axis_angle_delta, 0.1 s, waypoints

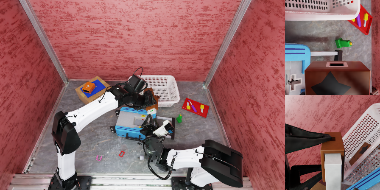R 261 -100 219, 100 -6 2, -2 -62 -78, 41. L 349 -93 230, 31 -61 -73, -5 -78 63, 57. Camera -135 -45 882, 64 -1 -77, 1 -100 1

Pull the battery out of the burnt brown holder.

right position: 1.2 -0.1 -0.1; rotation: 0.26 0.54 0.80 0.2; gripper: 4.1
left position: -0.1 0.0 0.1; rotation: 0.87 0.37 -0.31 0.6; gripper: 4.5
